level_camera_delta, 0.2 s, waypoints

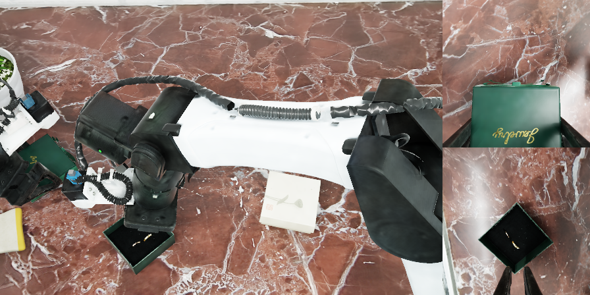R -113 641 299, -24 97 0, 1 0 100, 15. L -295 647 393, 39 84 37, 69 0 -72, 84. Camera 727, 0 83 55, 100 0 0

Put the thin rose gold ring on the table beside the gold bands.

R502507500499500497501 L500502497499500500498
